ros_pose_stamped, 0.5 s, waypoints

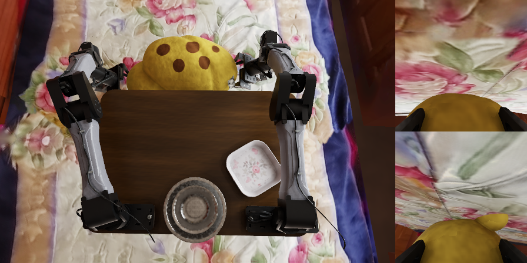R 550 -134 303, 12 61 -78, -99 0 -16, 92. L 505 308 282, 11 -47 -87, 99 11 6, 92. Camera 52 1 1187, 27 1 -96, 2 -100 -1
right_pose: {position: {x: 0.5501, y: -0.1337, z: 0.3030}, orientation: {x: -0.687, y: 0.648, z: 0.176, w: 0.280}}
right_gripper: {position: 0.0919}
left_pose: {position: {x: 0.5054, y: 0.3077, z: 0.2822}, orientation: {x: 0.650, y: 0.717, z: -0.144, w: 0.206}}
left_gripper: {position: 0.0920}

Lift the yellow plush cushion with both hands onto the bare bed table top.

right_pose: {position: {x: 0.5675, y: -0.1073, z: 0.3681}, orientation: {x: -0.701, y: 0.608, z: 0.168, w: 0.332}}
right_gripper: {position: 0.0920}
left_pose: {position: {x: 0.5291, y: 0.2806, z: 0.3313}, orientation: {x: 0.663, y: 0.690, z: -0.142, w: 0.253}}
